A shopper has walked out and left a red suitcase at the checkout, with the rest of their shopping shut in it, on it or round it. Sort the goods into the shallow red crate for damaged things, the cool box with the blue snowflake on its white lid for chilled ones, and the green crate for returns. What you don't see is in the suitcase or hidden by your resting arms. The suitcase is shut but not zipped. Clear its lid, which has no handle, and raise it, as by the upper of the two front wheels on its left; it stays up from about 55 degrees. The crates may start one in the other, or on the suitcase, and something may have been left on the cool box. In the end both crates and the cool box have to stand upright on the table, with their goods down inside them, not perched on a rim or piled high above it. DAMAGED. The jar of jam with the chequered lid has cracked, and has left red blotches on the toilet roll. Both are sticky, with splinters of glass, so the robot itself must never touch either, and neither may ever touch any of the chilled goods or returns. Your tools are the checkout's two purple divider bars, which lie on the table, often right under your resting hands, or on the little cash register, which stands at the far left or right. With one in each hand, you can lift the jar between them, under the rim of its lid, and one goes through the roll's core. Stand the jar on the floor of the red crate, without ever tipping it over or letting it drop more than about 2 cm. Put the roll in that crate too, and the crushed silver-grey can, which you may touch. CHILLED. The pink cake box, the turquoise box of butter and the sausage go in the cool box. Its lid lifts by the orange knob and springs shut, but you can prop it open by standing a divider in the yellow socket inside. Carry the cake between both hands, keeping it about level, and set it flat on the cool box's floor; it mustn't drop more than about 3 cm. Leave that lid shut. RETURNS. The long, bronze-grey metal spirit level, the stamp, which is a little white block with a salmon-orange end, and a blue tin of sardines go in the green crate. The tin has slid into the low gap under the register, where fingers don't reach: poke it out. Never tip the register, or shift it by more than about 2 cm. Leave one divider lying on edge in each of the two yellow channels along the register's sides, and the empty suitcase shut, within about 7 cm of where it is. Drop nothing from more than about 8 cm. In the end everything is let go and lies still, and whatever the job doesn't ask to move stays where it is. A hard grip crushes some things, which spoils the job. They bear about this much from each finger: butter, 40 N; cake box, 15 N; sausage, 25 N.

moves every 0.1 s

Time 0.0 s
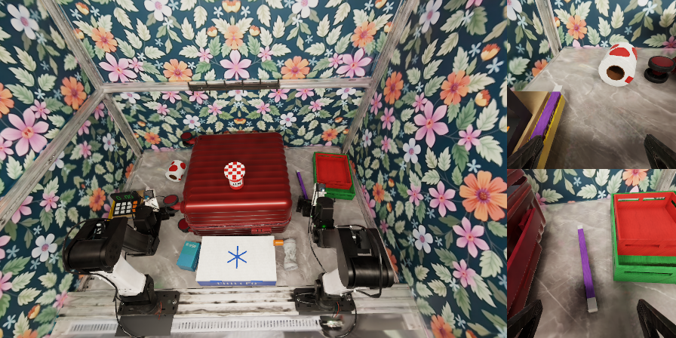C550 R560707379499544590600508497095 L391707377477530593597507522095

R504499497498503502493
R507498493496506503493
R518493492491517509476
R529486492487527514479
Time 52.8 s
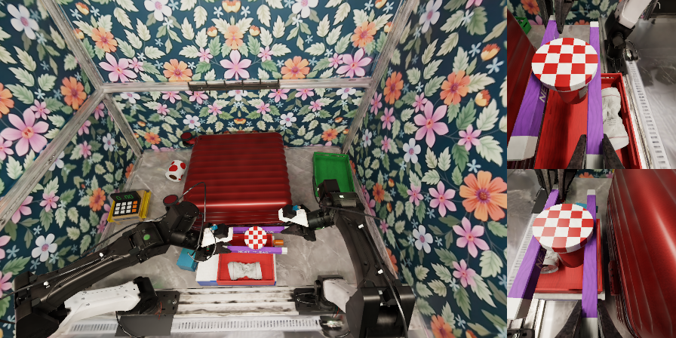C550 R520673327419559500498497600014 L480674311582558499499499400014

R501505498 L500503507
R501507500 L501504509
R501510501 L502507509
R501513501 L502509510
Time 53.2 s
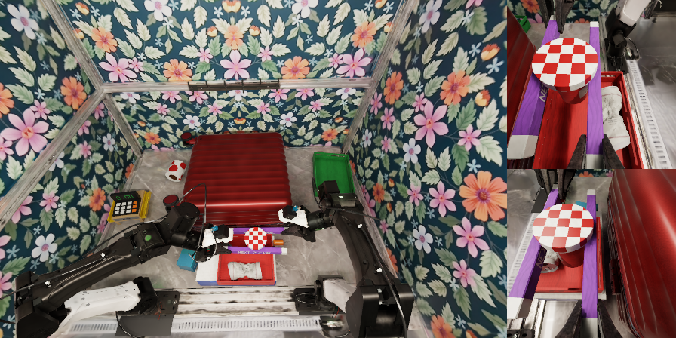C550 R521675327419559499498499600014 L481676312581558499500499400014

R501515501 L502512510
R501515501 L502512509
R500515500 L501512509
R500515500 L501512509
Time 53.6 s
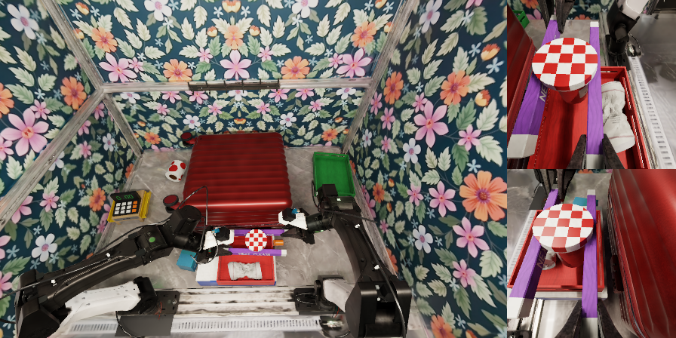C550 R521679327419559499499499600014 L481680312581558499500499400014

R501515501 L502512509
R501514501 L503512509
R503513501 L505511509
R504512501 L506509509
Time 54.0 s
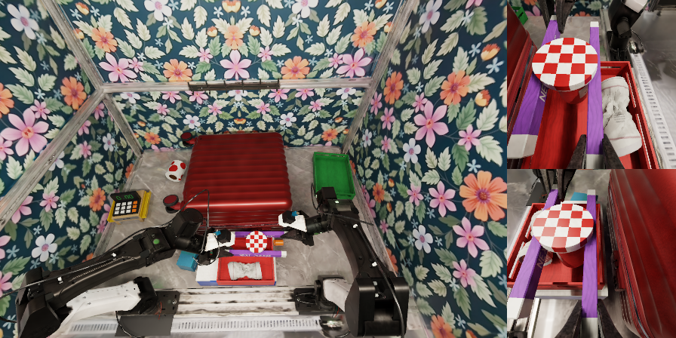C550 R521683328419559499499499600014 L481685312581558499500499400014

R507510501 L508508509
R508509501 L509507509
R508509500 L510506508
R508510498 L511507507
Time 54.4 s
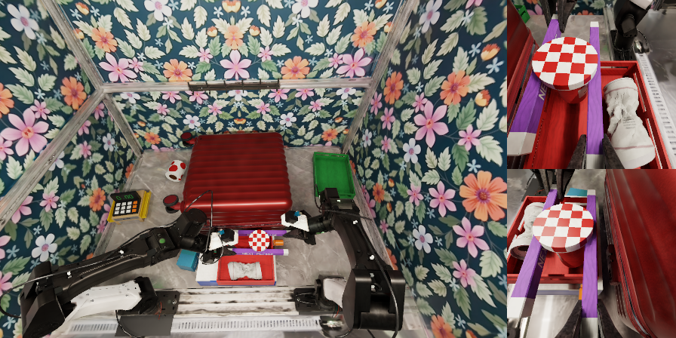C550 R524685330419559501499497600014 L483687314581558501501500400014

R507511496498497499490 L509507505
R506511495498497499490 L508508504
R503512494497498499490 L505508503
R502513493497498499490 L504509503
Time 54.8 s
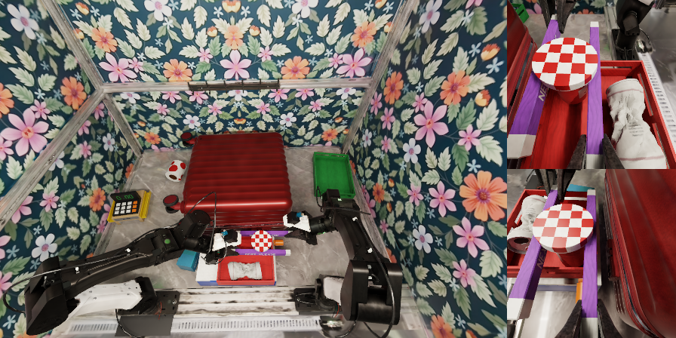C550 R525688330419558501498496600014 L485690315581558501501500400014

R501513494497498499490 L502509503
R501513494497498499490 L502509504
R501511494497499499490 L502508504
R502511494498499497490 L501508503
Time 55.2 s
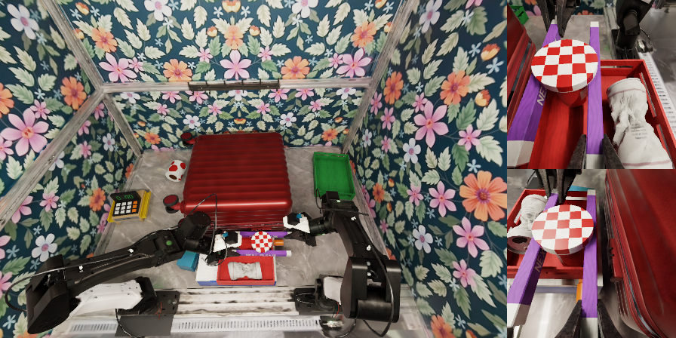C550 R525690330417556500499497600014 L486691315582557501500501400014

R503510495498498496490 L500508503
R503510495498498496490 L499507503
R504510495498498495490 L498507503499498503490
R504510495498498495490 L498507503499498503490
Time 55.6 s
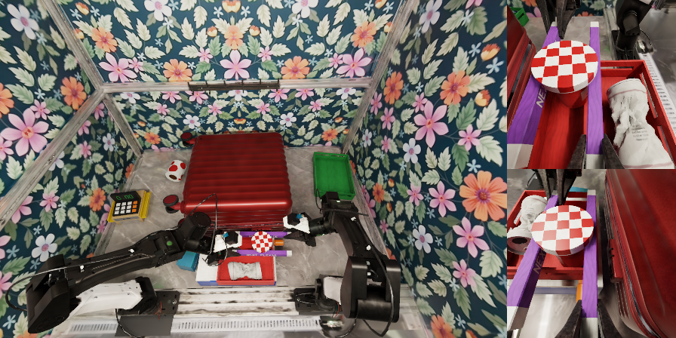C550 R525690330417556500499497600014 L486691315583556501500501400014

R504510495498498495490 L498507503499498503490
R504510495498498495490 L498507503499498503490
R504509495498498495490 L498507503499498503490
R504509495498498495490 L498507503499498503490
R504509495498498495490 L498507503499498503490
R504509495498499495490 L498507503499498503490
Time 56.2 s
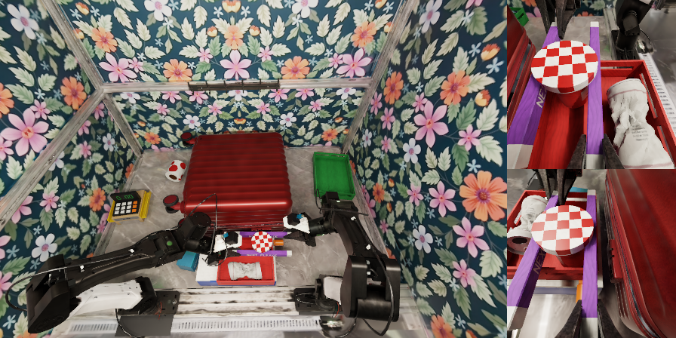C550 R525690330417555500498497600014 L486691315583556501500501400014

R504509495498499495490 L498507503499498503490
R504508496498499495490 L498506502499498503490
R504507497498499495490 L498505501499498503490
R504505499498499495490 L498504499499498503490
R504504501498499495490 L497503497499498503490
R503502503498499495490 L497501496
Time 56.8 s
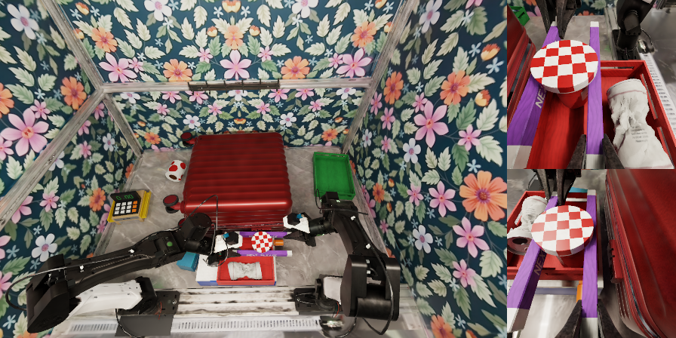C550 R525690330417555500498498600014 L486691314582557502501502400014

R503500505499499495490 L496500495
R503498506499499495490 L496499493
R503498507500499495490 L497499490
R503497509500499496490 L497498486498502501490
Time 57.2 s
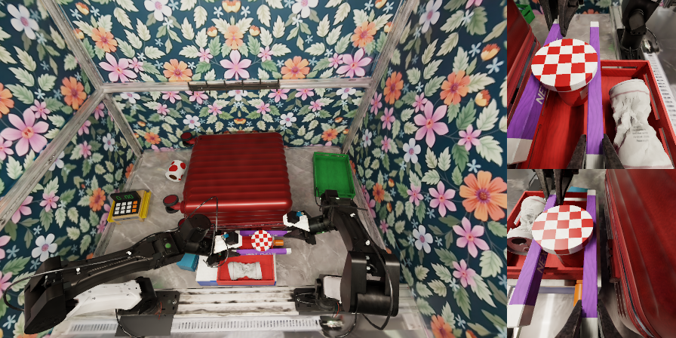C550 R525690331417556499498499600014 L486691315582558506505503400014

R503498511500499496490 L498499482497504501490
R503499514501499496490 L498500478497505500490
R503500514502500496490 L499501477497506500490
R503500514503500495490 L499501477496507500490
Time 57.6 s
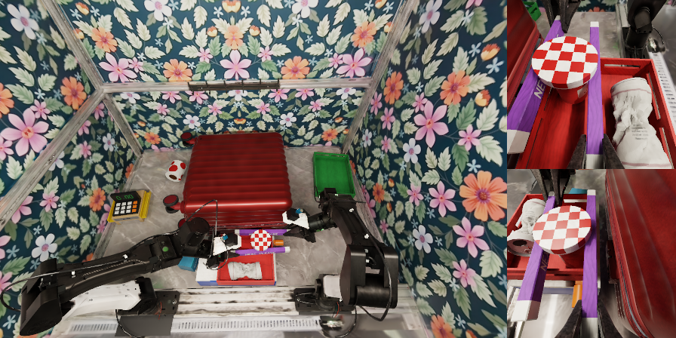C550 R524689332417556496496502600014 L485691314580558511510504401014

R504500513504501495490 L501499479496508500490
R504500513504501495490 L501499480496509499490
R504500513504501496490 L501499479496510499490
R504500513504501496490 L501499479496510499490
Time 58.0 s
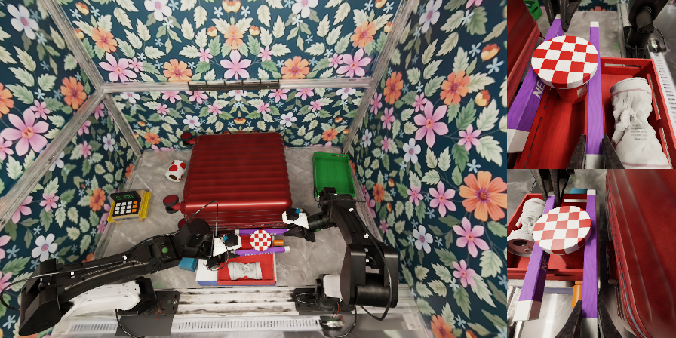C550 R524689333417556495496502600014 L485691314580559512511504401014

R504500513504501496490 L501499479496510499490
R504500511504501496490 L501499480496510499490
R503501509503501497490 L501500481496509500490
R502501507502501498490 L501500484496508500490
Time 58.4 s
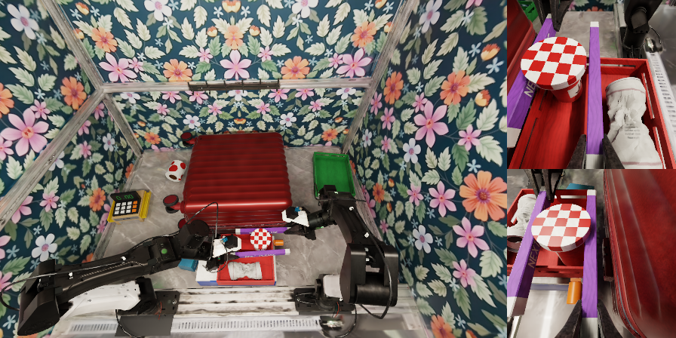C550 R525689334419559497496500600014 L485691312580559509509503400014

R501501506 L501500487497507499490
R501500504 L501499491498505499490
R500500502 L501498495499504499490
L500499498
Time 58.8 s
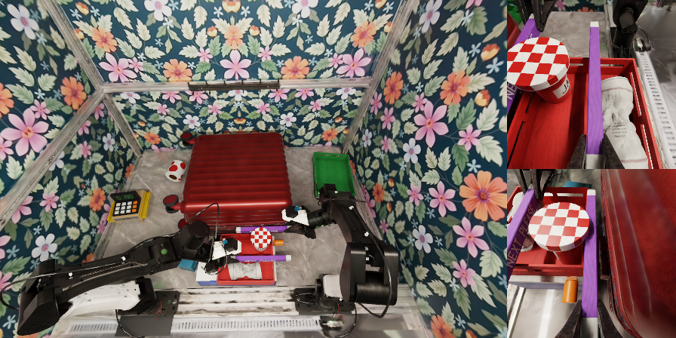C550 R525689336420559498497499600014 L485691309581558503504501400014

hold
hold
L500499502
L500499502
L500499502
L501499502
hold
hold
L501499502
L501499502
L501499502
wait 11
R500500500 L500497500
R500500501 L500494500
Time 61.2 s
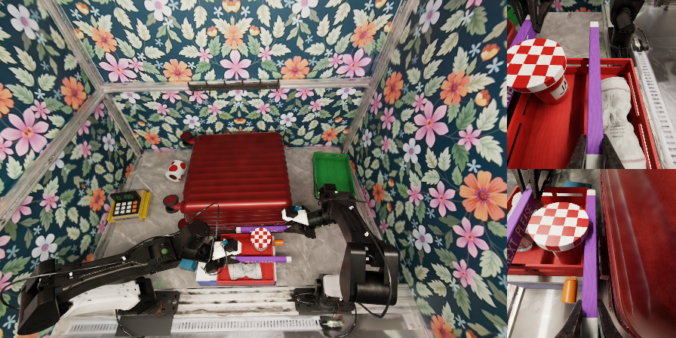C550 R525689336420559498497499600014 L486690309581558503503501400014

R500500503 L499486501
R500500505 L498481500
R500500506 L494472499
R500500507 L489467498
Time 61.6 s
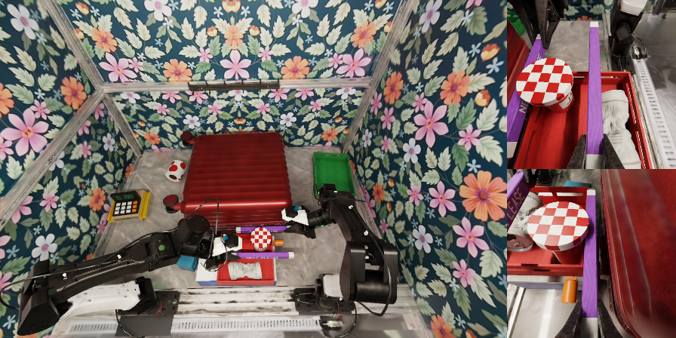C550 R525690336420559497497500600014 L487682310582557504503502400014

R500499507 L479460504500498504490
R500498507 L470458509501496506490
R500498507 L456458512501493510490
R500498506 L444461512501492514490
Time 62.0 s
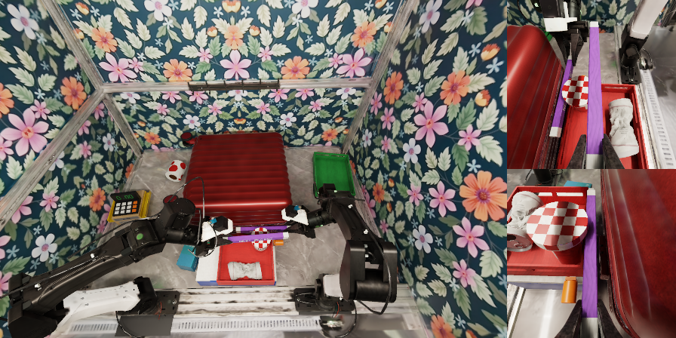C550 R525690336420559497496501600014 L479663317581557514511507401014

R500498506 L433467503499490516490
R501499505 L427472494497490518490
R500499504 L424487491493485514490
R500500502 L425497494491481511490
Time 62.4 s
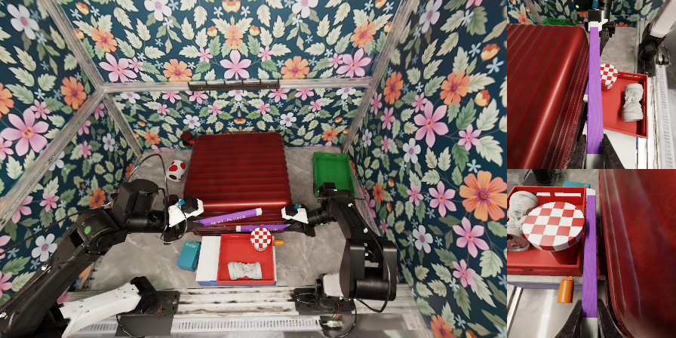C550 R525690337420559497496500600014 L458647322572562531529513405014

L429512503487474503490
L437516510485471496490
L442518514487467487490
L447522514489466481490
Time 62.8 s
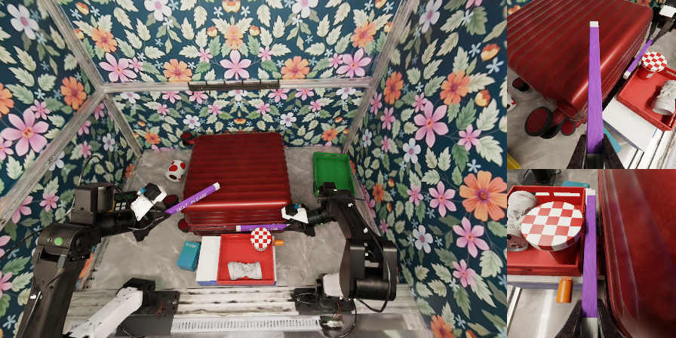C550 R525690338420559498497499600014 L432649330555562556569505428014

L450521508495466477490
L453515505501466476490
L457514505506470479490
L459515508508475482490
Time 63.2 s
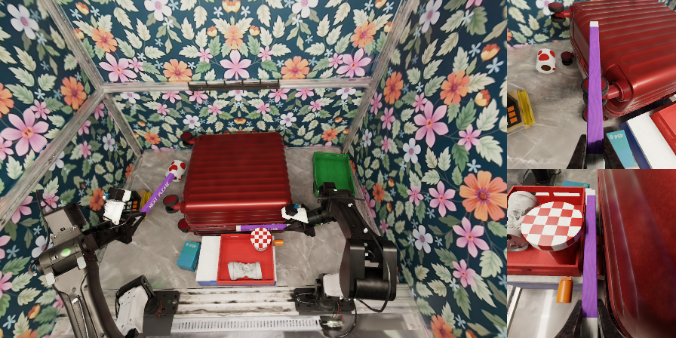C550 R525690338420559498497499600014 L412654333534555577593492465014

L461522519507483487490
L460528528505489492490
L466538539502497497490
L465546547499498500490
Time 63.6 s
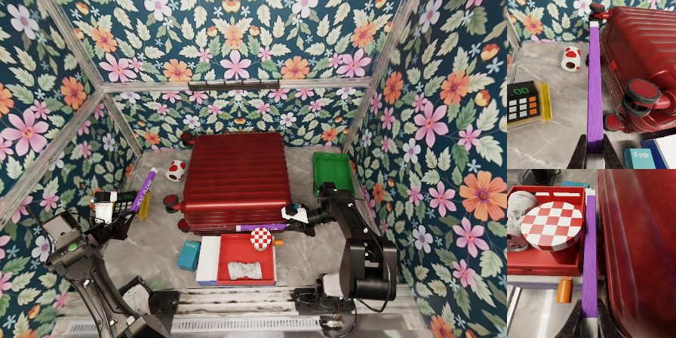C550 R525690338420559498497499600014 L396666341522550584597485483014

L469556551497498504490
L472560551497497507490
L478563548499495510490
L483564546501494511490
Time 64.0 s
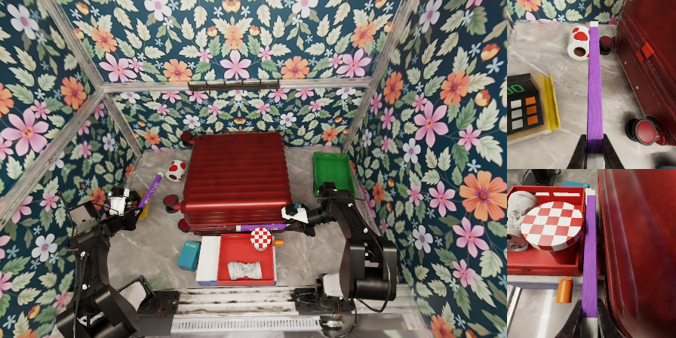C550 R525690338420559498497499600014 L389688355521558578598486484014

L493567540502493512490
L498565536505491513490
L501554528507491512490
L499543522509491510490
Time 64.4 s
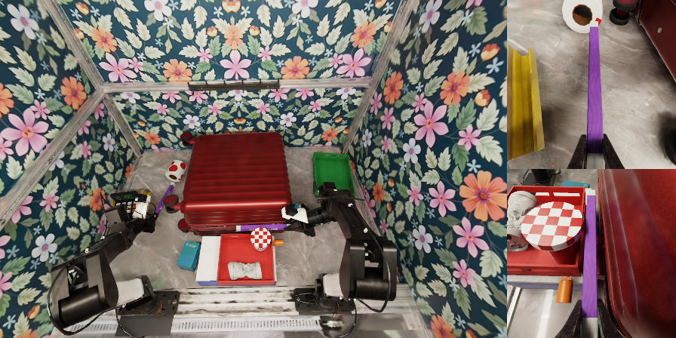C550 R525690338420559498497499600014 L392714363514564575599494487014

L494519518510492507490
L493505514510494505490
L494495510509496503490
L498496504506498501490
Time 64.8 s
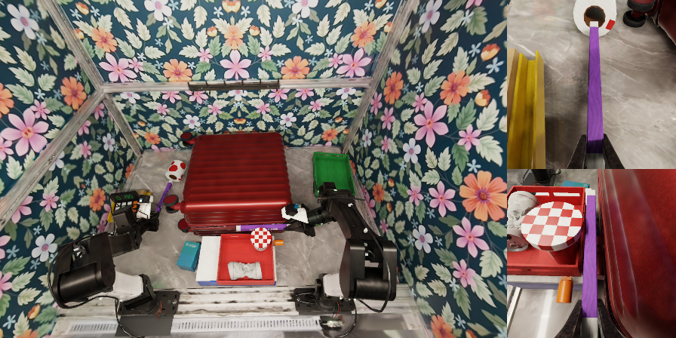C550 R525690338420559498497499600014 L390716368506559581600501491014

L502502498
L504505495
L504507493
L504508493
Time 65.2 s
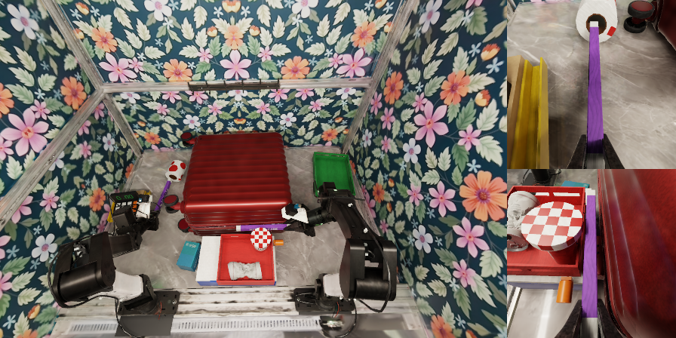C550 R525690338420559498497499600014 L390716368505557582600502492014

L504507494
L502503497
hold
hold
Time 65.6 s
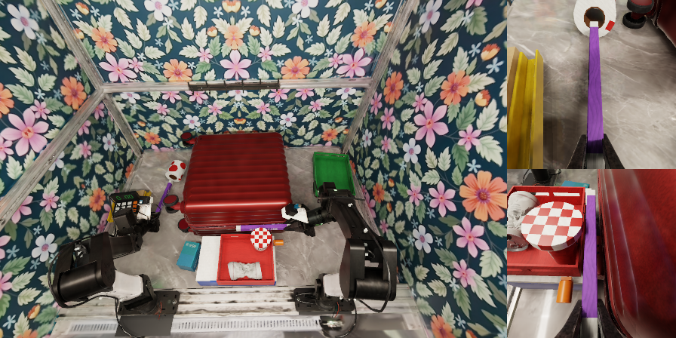C550 R525690338420559498497499600014 L390717367506558581600501492014

hold
R500499500 L501501501
R500497500 L501500502
R500493501 L502500506
R500490501 L503499510
R500483501 L503497514
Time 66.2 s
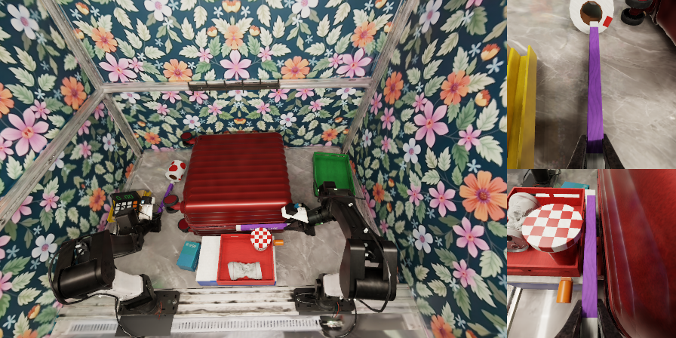C550 R525688338420559498497499600014 L392719367507559580600500492014

R500479500 L501493518
R500474498 L498491520503499501490
R500472497 L498492520503499501490
R501470494 L498494519
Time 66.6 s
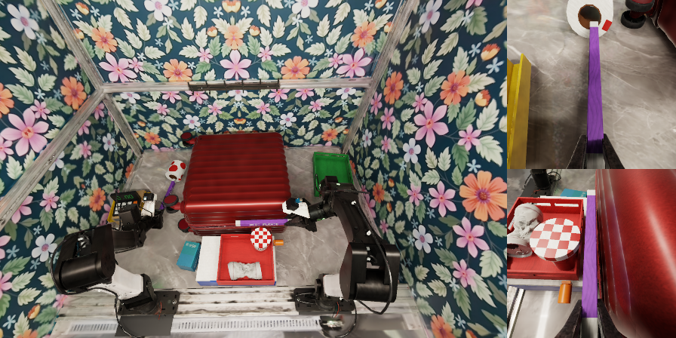C550 R525681339420559499497498600014 L393719371507559580600500491014

R502469491 L499494519
R503468484499500501490 L498493517
R505466479 L498492514
R501458473509506507490 L497492510
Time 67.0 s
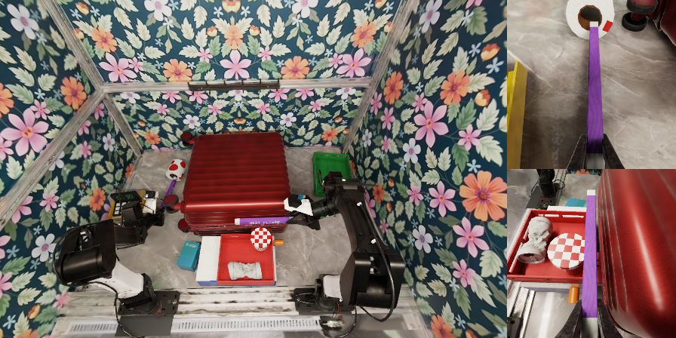C550 R526672335419559500497497600014 L393719374507559580600500492014

R497450471519512513490 L497492509
R497444475528515517490 L497492508
R500443484530515520490 L497493508
R512445510526515517490 L497493508
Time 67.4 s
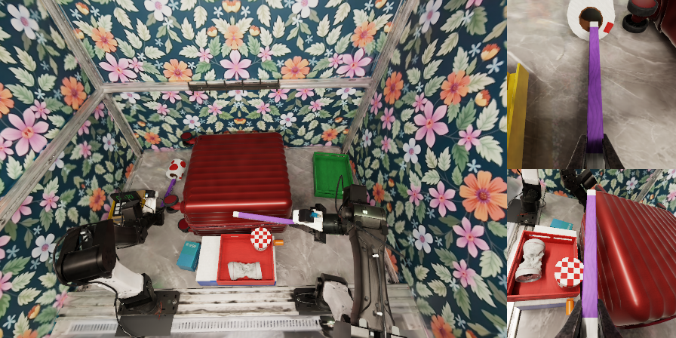C550 R526656326415546526512469594014 L393719374507559580600500492014

R523448530523515514490 L498494507
R536459540515518508490 L499496504
R545468541510521503490
R550488538496525499490
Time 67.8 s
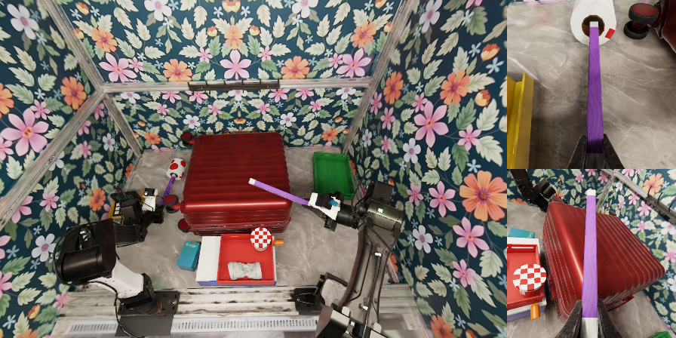C550 R538643337421531552538459583014 L392717376506557582600501492014

R552503535486528497490
R558516530477534497490
R567524527472540497490
R576527521470545498490
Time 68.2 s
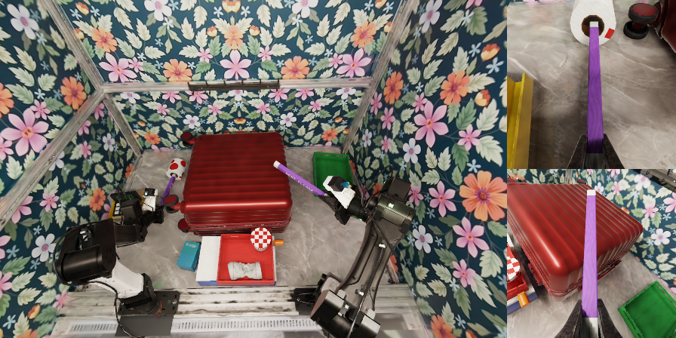C550 R553647345439544566564477574014 L392717376506557582600501492014

R581526516471548499490
R583523509473550499490
R584521503476552500490
R577519498480551499490
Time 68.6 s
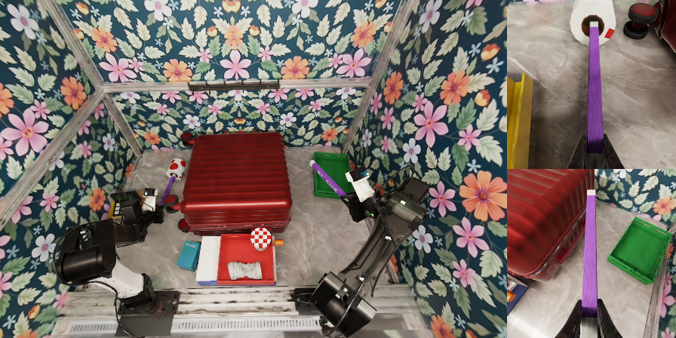C550 R574655347469563571591499541014 L392717376506557582600501492014

R572519495484550498490
R554532497489552498490
R541547498493555497490
R528540500499547496490
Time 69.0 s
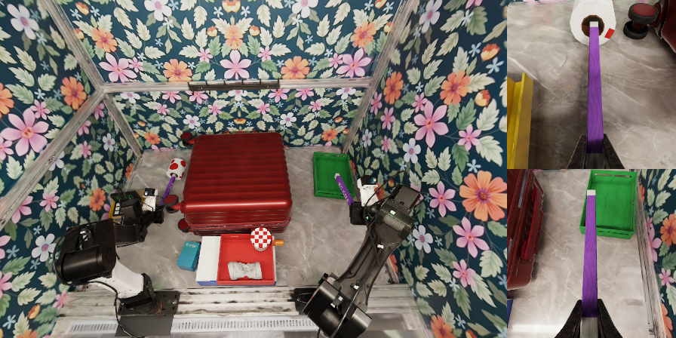C550 R582668344494575566600506503014 L392717376506557582600501492014

R528520506506540493490
R534497511510530491490
R532489512509520490490
R527485511508513491490
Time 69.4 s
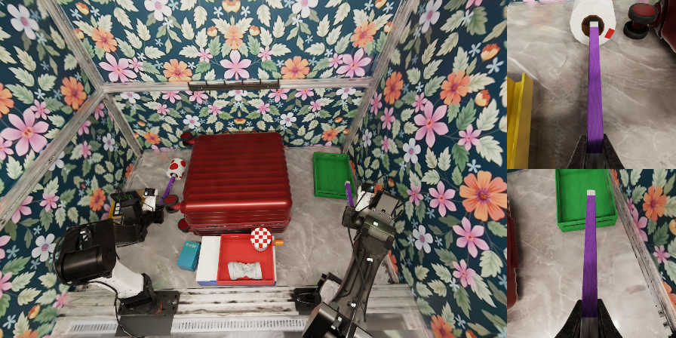C550 R584676343512576564597506475014 L392717376506557582600501492014

R522486510507509491490
R519487509506506491490
R517488509505505491490
R515489508505503492490
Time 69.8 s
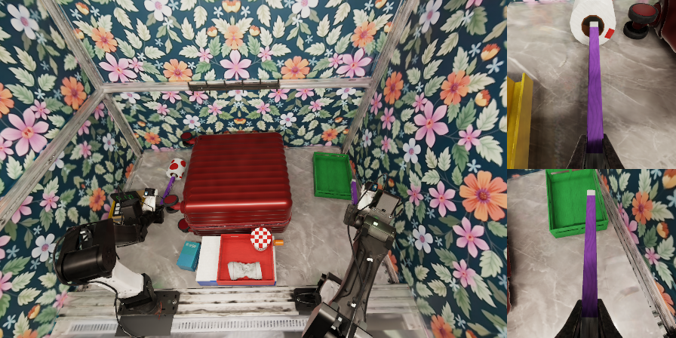C550 R587675344517575564595504470014 L392717376506557582600501492014

R511491507504502494490
R507493505504501496490
R504496503502501498490
R502498502
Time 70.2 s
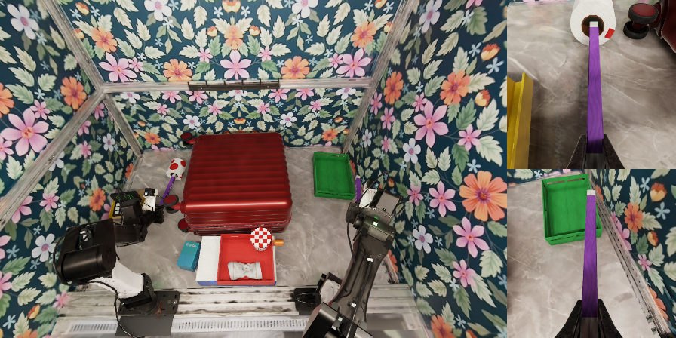C550 R589673345522571566595500469014 L392717376506557582600501492014

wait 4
L500500498
L499500497
L498499494
L498499491
L499499493
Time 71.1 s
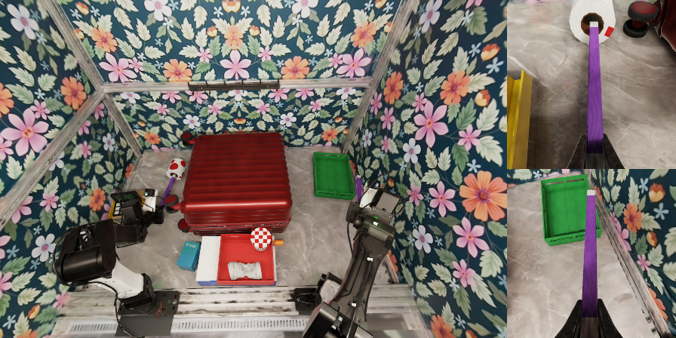C550 R589673346522571566595500468014 L392718375506558581600501492014

L499497497
L499497503
L500498507
L500498510
L499498513
